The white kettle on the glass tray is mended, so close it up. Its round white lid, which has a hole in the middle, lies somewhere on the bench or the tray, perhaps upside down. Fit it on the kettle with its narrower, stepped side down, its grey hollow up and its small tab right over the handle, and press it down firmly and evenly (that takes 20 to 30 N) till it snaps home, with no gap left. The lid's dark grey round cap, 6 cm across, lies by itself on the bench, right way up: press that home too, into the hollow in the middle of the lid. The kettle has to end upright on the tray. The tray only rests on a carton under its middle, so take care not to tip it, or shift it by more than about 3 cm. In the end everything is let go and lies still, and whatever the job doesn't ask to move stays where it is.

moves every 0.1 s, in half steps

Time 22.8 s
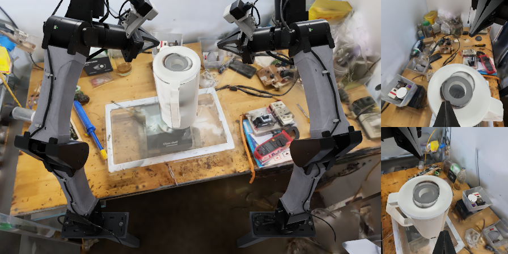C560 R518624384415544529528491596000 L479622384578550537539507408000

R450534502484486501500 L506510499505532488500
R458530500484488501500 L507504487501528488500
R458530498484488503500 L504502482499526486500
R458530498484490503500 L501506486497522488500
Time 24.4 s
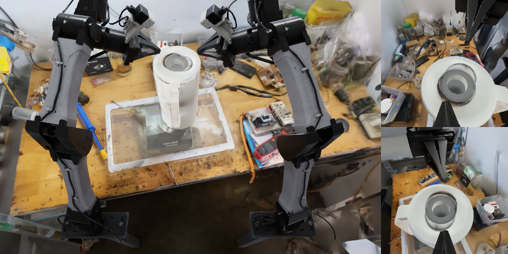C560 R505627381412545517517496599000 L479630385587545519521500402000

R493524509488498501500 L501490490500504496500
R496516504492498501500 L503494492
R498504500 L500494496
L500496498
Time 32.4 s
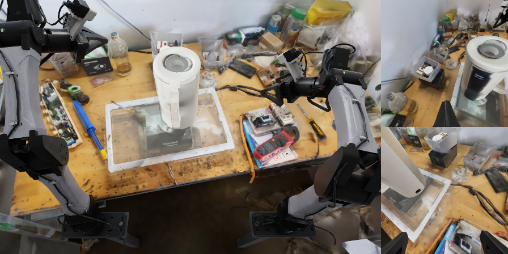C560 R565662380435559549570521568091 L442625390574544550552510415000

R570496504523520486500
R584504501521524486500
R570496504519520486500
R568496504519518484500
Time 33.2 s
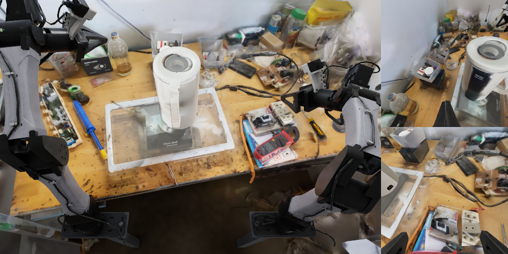C560 R586671380450560562584518551091 L442625390574544551552511415000

R572500504518518481500
R588508502518522481500
R574498502516518481500
R572502504516516481500
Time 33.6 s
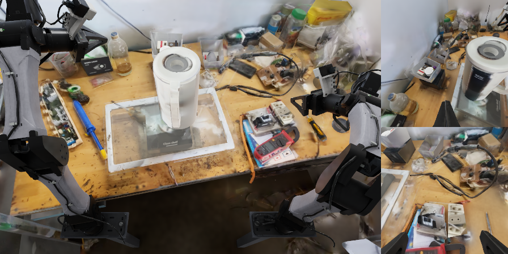C560 R597674379458560568589515542091 L442625390574544551552511415000

R576508505514518481500
R592522504512522483500
R574518504509516485500
R574522506507516485500
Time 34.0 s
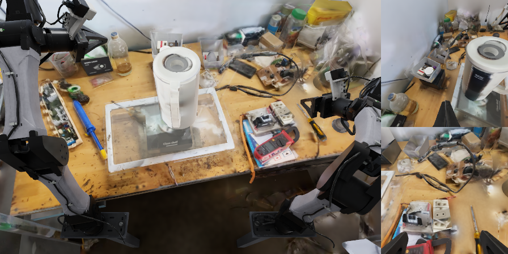C560 R607677379466560572593513533091 L442625390574544551552511415000

R578524507508516483500
R594530504508520483500
R576522503507516485500
R576522503508514483500
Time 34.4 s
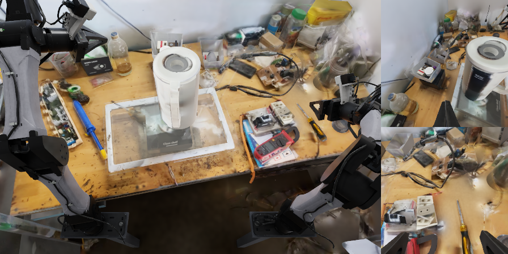C560 R617682379473561575596512525091 L442625390574544551552511415000

R580520505508514483500
R596528504508518483500
R578518503506514482500
R578512505508514479500
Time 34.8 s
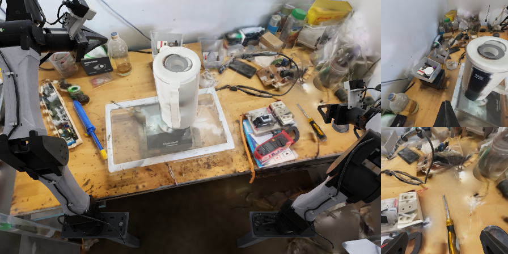C560 R627688378479562576598512517091 L442625390574544551552511415000

R584510507510514479500
R602516507510516479500
R584510505508514479500
R584506507508512477500
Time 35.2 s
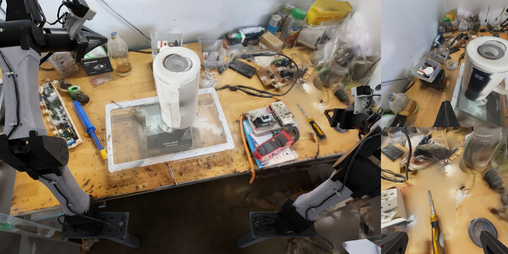C560 R637695377485563576599512509091 L442625390574544551552511415000

R587502512510512475500
R597512511510514475500
R586508507510512477500
R570506508510508475500
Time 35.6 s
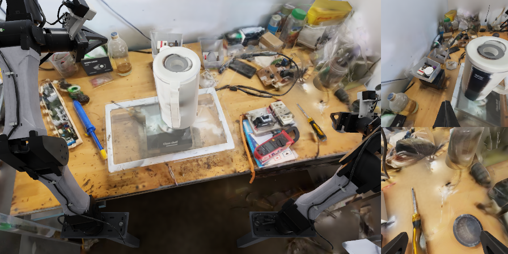C560 R646701377491563577599510504091 L442625390574544551552511415000

R559502511510506475500
R553506511510504477500
R550508506508506479500
R546506504508504481500
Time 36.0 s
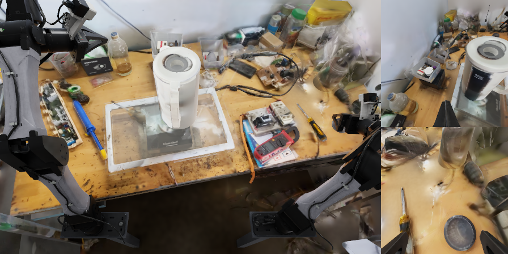C560 R650704378494562578600507502091 L442625390574544551552511415000

R540502503506504480500
R536504501506504482500
R534504501506504482500
R534504501506504482500
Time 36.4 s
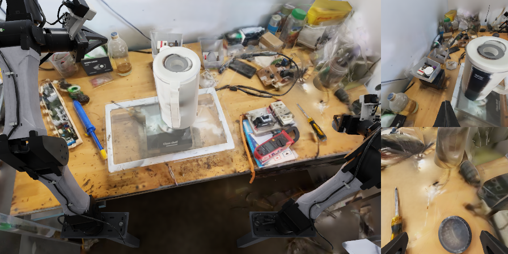C560 R652706379495561579600506501091 L442625390574544551552511415000

R532508499504504482500
R528504498503504484500
R524500496503502484500
R522498496503502486500
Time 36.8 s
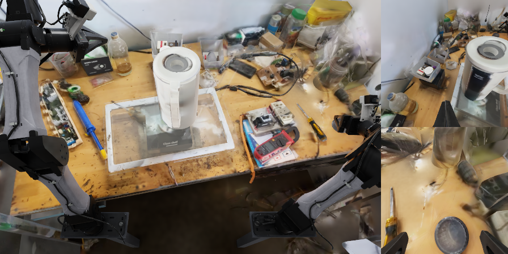C560 R653707379497561579600505501091 L442625390574544550552510415000

R520498496503502486500
R520498496503502486500
R518498496503502486500
R516498495501502488500
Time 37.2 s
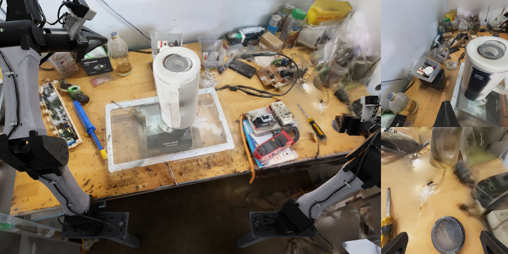C560 R655707379499560580600502500091 L442625390574544550552510415000

R510498497501502492500
R506496501
R502496500
R500496500
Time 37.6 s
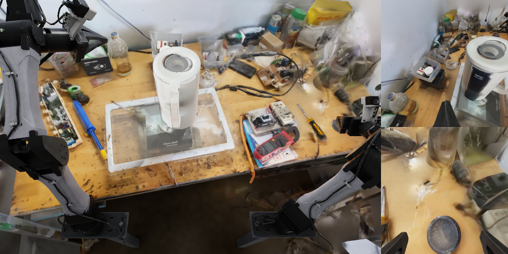C560 R656707379501560580600499500091 L442625390574544550552510415000

hold
hold
R500496500
R500496500
R498496500
R500496500
R500496500
R498496500
hold
hold
R500496500
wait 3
R500518504502498502494
R499534508502498502494
R499544510
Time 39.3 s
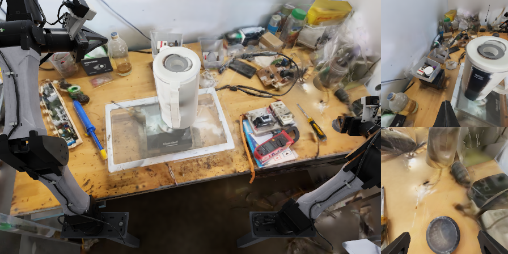C560 R656708379502559580600498500086 L442625390574544550552510415000

R499556510
R495560508501498506500
R495554510502496504500
R495542510
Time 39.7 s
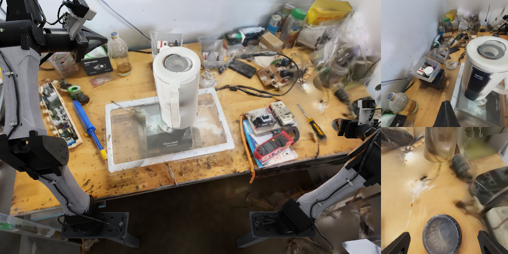C560 R657714379501560580600499499086 L442625390574544550552510415000

R495536510
R493534507
R491536507504496504500
R490538505501496506500
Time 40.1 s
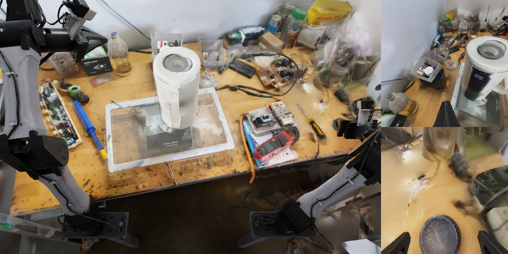C560 R657715379502559581600498499086 L442625390574544550552510415000

R490540505501496506500
R490538505501496506500
R490534505502496504500
R490530505501496506500
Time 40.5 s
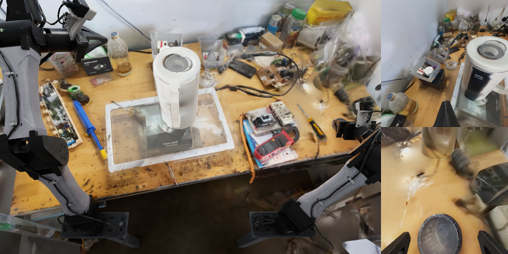C560 R657717379502559580600498499086 L442625390574544550552510415000

R490526505502496504500
R490524505501496506500
R490524505501496506500
R490524505501496506500
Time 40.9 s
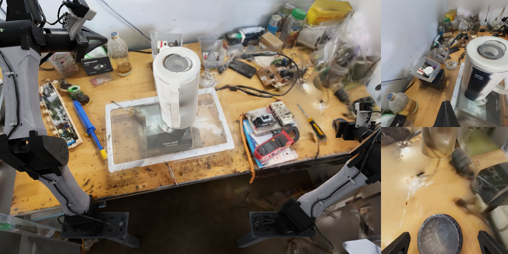C560 R657718380501559581600499500086 L442625390574544550552510415000

R490522503
R492510503
R496502504
R498498504
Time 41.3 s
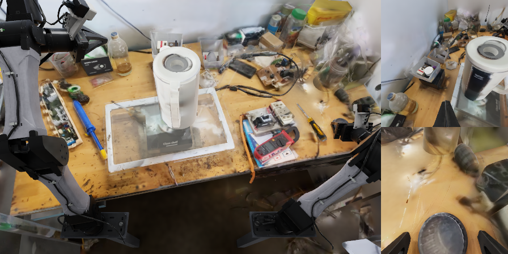C560 R656720380499559581600500501086 L442625390574544550552510415000

hold
hold
R500502500500502500460
R500502500500502500460
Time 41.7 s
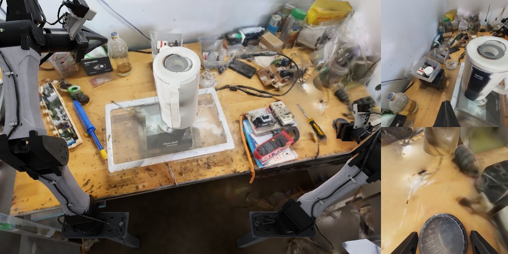C560 R656720380499558581600500501064 L442625390574544550552510415000

R500502498500502500479
R500502498498502502484
R500502498498502502484
R500502498498502502484
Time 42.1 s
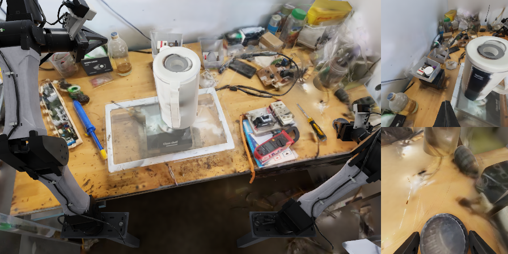C560 R656720380499558581600500501062 L442625390574544550552510415000

hold
hold
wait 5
R500478498
R500454498
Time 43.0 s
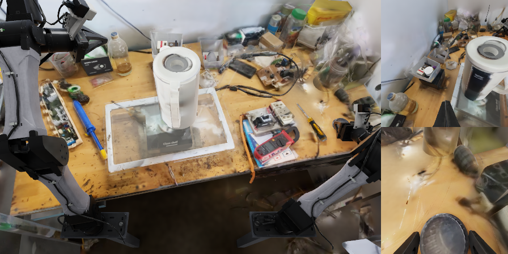C560 R656720380499558581600500501062 L442625390574544550552510415000

R500406498
R502356500
R497316506505500494490
R499344508507498491490
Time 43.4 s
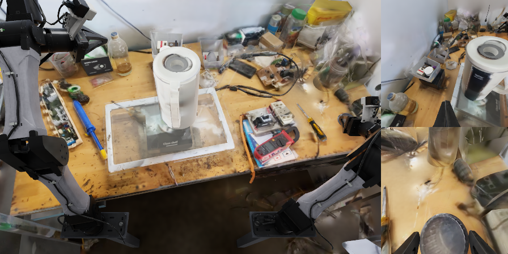C560 R656705379499560580600502500063 L442625390574544550552510415000

R484354505505498492490
R448376503501496494490
R415366505503496492490
R397348507507494487490
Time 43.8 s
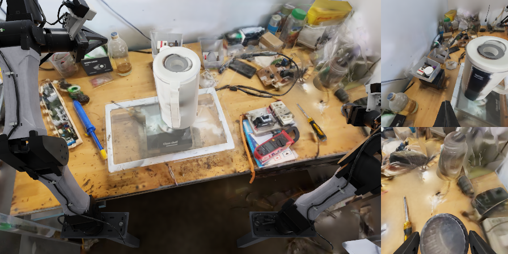C560 R648689380499560580600500502063 L442625390574544550552510415000

R387350502511494485490
R388372496509494487490
R388388492509494489490
R392390493509494489490
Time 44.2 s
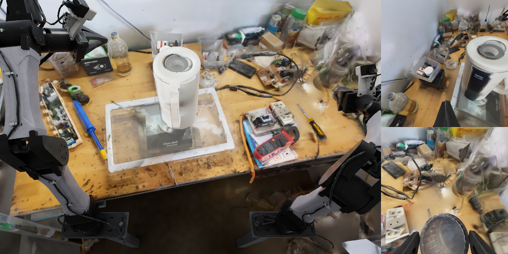C560 R630669382498555583599492508063 L442625390574544550552510415000

R392386493513494489490
R392382493515492489490
R392376493517492487490
R396370495521492488490
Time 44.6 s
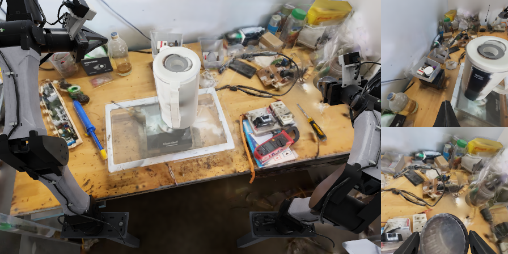C560 R610656382493553585598489515063 L442625390574544550552510415000

R398356495525490488490
R400348495527490490490
R398348493527488492490
R394354491527488494490
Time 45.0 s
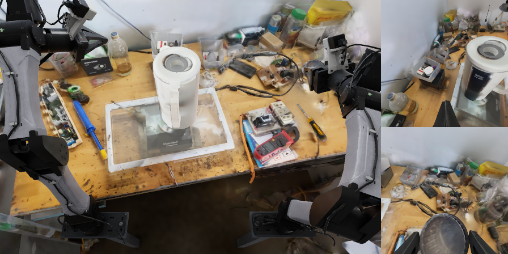C560 R592640383485546588596485524063 L442625390574544550552510415000

R391362486524486498490
R387368484522486500490
R387370484522486502490
R401390487518488504490
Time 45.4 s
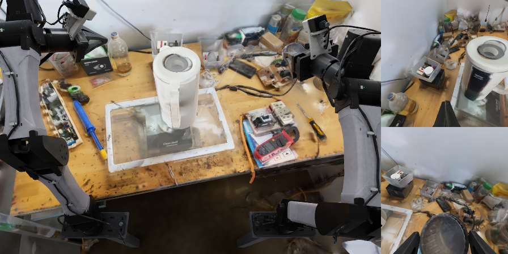C560 R571623383473539588592483536063 L442625390574544550552510415000

R418414493514490505490
R432436498507492507490
R452450500506496505490
R448446497508496505490
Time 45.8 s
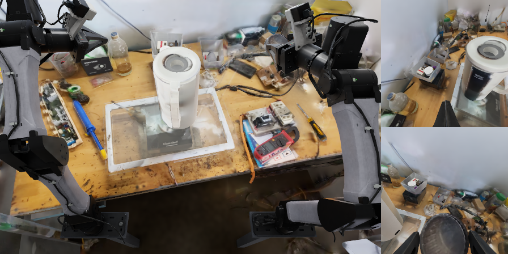C560 R558618383465538585589486543063 L442625390574544550552510415000

R440442495508494505490
R426438494509492507490
R444444495510494505490
R444452495508496505490
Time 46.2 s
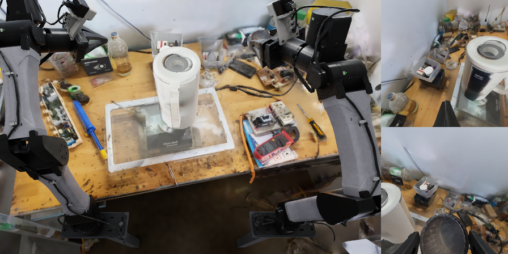C560 R546614383458539582586488550063 L442625390574544550552510415000

R440454497506496505490
R424454497503492506490
R442458497505496506490
R446466497503498506490
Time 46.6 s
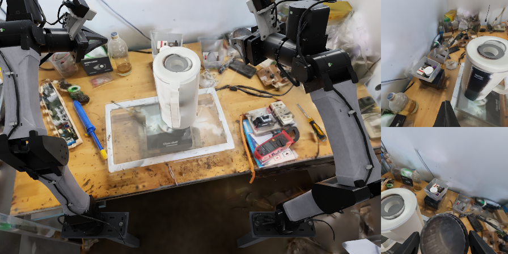C560 R533613383452541578583491556063 L442625390574544550552510415000

R440472497502498504490
R426470498502494504490
R442472499504496504490
R448482499502500504490
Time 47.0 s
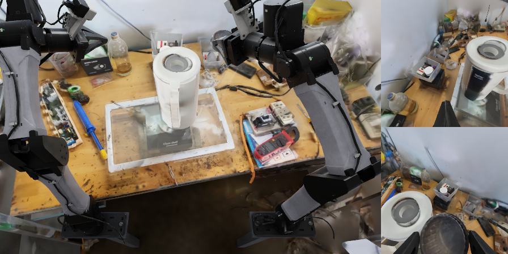C560 R521615382448544573579494560063 L442625390574544550552510415000

R444486499500500504490
R430486500500498504490
R444484501502500504490
R448492501500502502490
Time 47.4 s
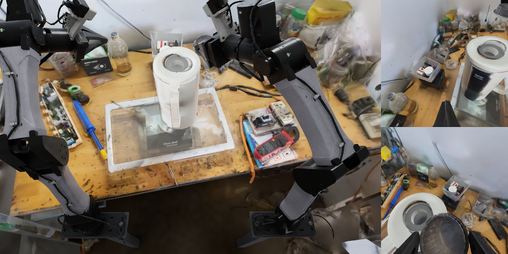C560 R510619382445549568577497564063 L442625390574544550552510415000

R448496501498502500490
R438498503500500500490
R450498502500502502490
R460502501500504500490
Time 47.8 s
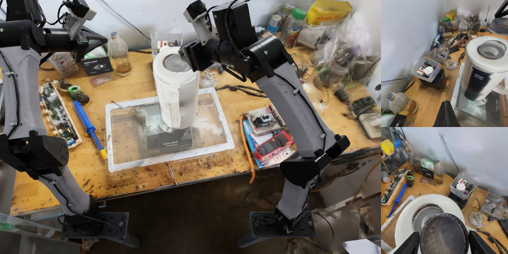C560 R499624382445554564575499566063 L442625390574544550552510415000

R468494503502504502490
R470488503506504503490
R474486504506504503490
R478484504506504503490
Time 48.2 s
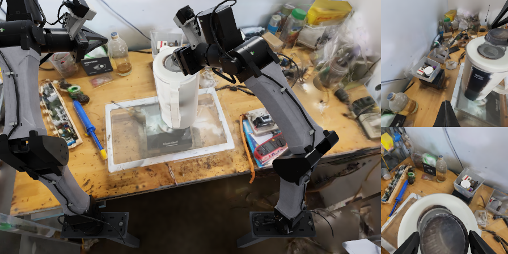C560 R494628382446558562575500566063 L442625390574544550552510415000

R482480504508504505490
R486478505508504505490
R488478503508502505490
R486480505508502503490
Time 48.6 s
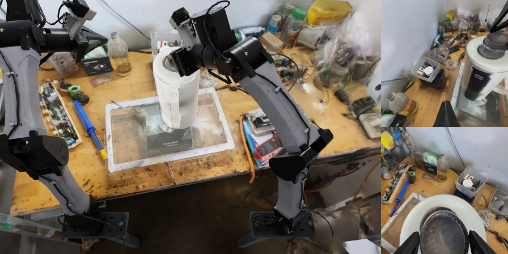C560 R492630382447559561575500566063 L442625390574544550552510415000

R484482505506502503490
R486476505508502505490
R492472503508504505490
R498470504510504505490
